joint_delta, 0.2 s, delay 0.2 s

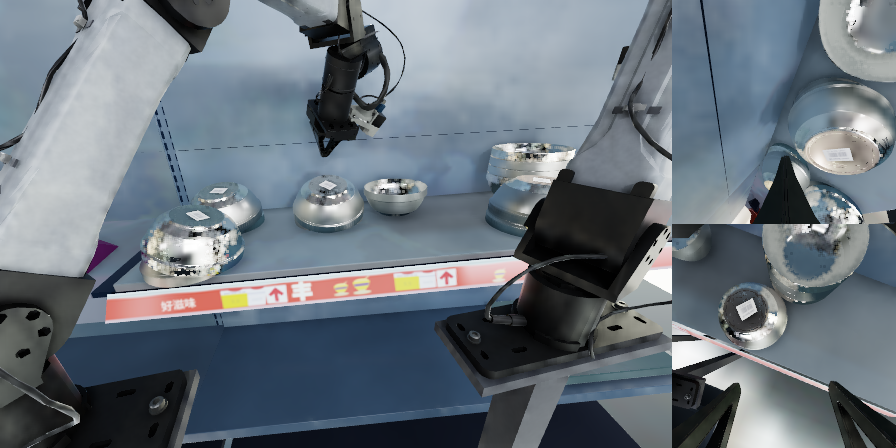R joints -75 104 95 -81 -25 -89, 156 -533 176, 40 12 -91, 26 -97 -1, 92. L joints -45 129 122 -65 -27 35, 412 -72 146, 51 13 -85, -83 -21 -52, 0. Camera -171 20 244, 90 -16 -41, -20 -98 -5

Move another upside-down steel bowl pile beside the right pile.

R500500500500500500499 L503503495501499495500
